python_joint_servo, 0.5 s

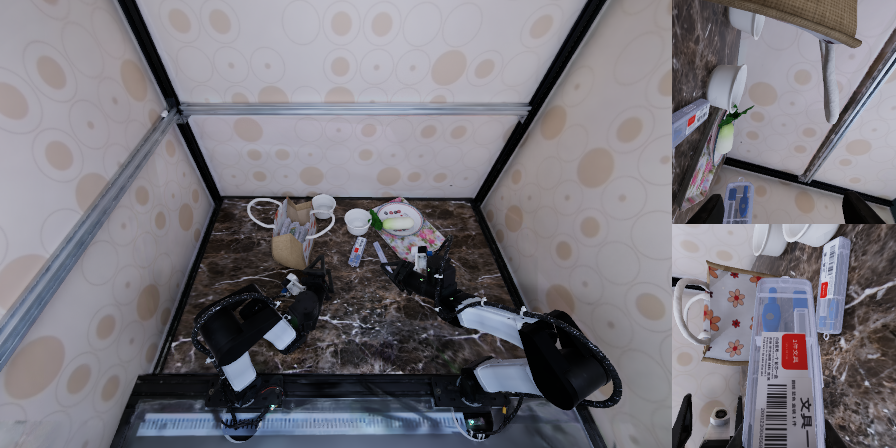R joints 23 77 26 27 -22 65, 314 -99 134, 62 68 -38, -6 -45 -89, 38. L joints -49 98 17 78 -34 -109, 316 98 147, 97 -24 -4, 11 28 95, 66. Camera -132 73 892, 64 -1 -77, -1 -100 1
right.servo_j([0.399, 1.351, 0.445, 0.478, -0.382, 1.140])
right.gripper.move(0.038)
left.servo_j([-0.855, 1.706, 0.291, 1.360, -0.590, -1.906])
left.gripper.move(0.066)

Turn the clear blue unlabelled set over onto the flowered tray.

right.servo_j([0.202, 1.399, 0.596, 0.233, -0.119, 0.605])
right.gripper.move(0.024)
left.servo_j([-0.838, 1.660, 0.271, 1.319, -0.598, -1.907])
